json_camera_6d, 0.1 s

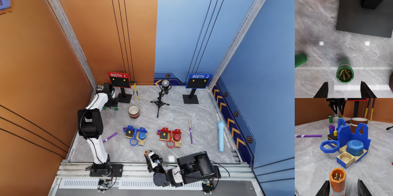R 7 366 788, -53 -54 65, 84 -43 33, 41. L -273 56 991, 1 32 95, 100 0 -1, 47. Camera 892, -1 -63 -78
{"right": {"position": [0.007, 0.366, 0.788], "rotation": [-0.104, -0.722, -0.683, 0.841, -0.431, 0.327], "gripper": 0.041}, "left": {"position": [-0.273, 0.056, 0.991], "rotation": [0.006, -0.947, 0.321, 1.000, 0.003, -0.011], "gripper": 0.047}}

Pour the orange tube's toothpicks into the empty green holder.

{"right": {"position": [-0.004, 0.368, 0.792], "rotation": [-0.098, -0.728, -0.679, 0.825, -0.440, 0.354], "gripper": 0.040}, "left": {"position": [-0.273, 0.056, 0.991], "rotation": [0.006, -0.947, 0.321, 1.000, 0.003, -0.011], "gripper": 0.046}}
